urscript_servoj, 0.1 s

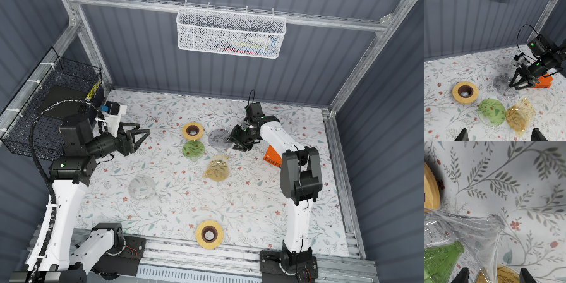R joints 19 123 97 -44 -26 39, 435 -74 77, 13 53 -84, -23 -81 -55, 42. L joints 6 53 59 -31 44 0, 288 219 337, 72 -62 -30, -55 -78 30, 50. Camera -124 -23 956, 54 3 -84, 10 -100 3
servoj([0.3344, 2.1553, 1.6880, -0.7593, -0.4612, 0.6769]) # right
rq_move(142) # right
servoj([0.1038, 0.9306, 1.0352, -0.5367, 0.7690, -0.0017]) # left
rq_move(120) # left

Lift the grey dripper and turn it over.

servoj([0.3344, 2.1553, 1.6883, -0.7619, -0.4612, 0.6769]) # right
rq_move(156) # right
rq_move(112) # left
